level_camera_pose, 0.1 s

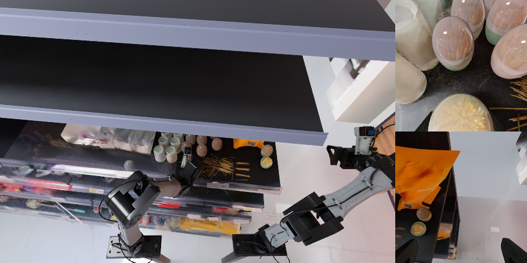R 527 668 380, -2 56 83, 100 3 1, 92. L -41 939 447, -1 63 78, 100 3 -2, 51. Camera 981, 1 83 56, 100 -1 0
R632667345498556583600503501092 L490735362499563578600503498051

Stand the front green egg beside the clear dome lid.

L490729358500562579600501499046
